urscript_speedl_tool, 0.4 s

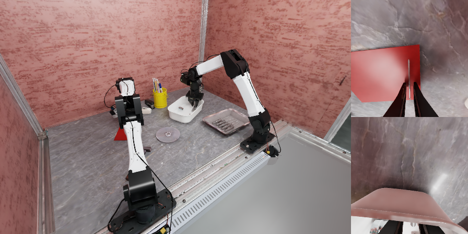R 129 534 959, 8 98 19, 90 1 -43, 26. L -247 545 758, -3 100 -1, 7 2 100, 17. Camera 561, 0 55 84, 100 0 0

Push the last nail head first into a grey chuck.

speedl(in_tool([0.000, 0.000, 0.001, 0.00, 0.00, 0.00]), a=5) # right
rq_move(181) # right
speedl(in_tool([0.000, 0.000, 0.000, 0.00, 0.00, 0.00]), a=5) # left
rq_move(208) # left
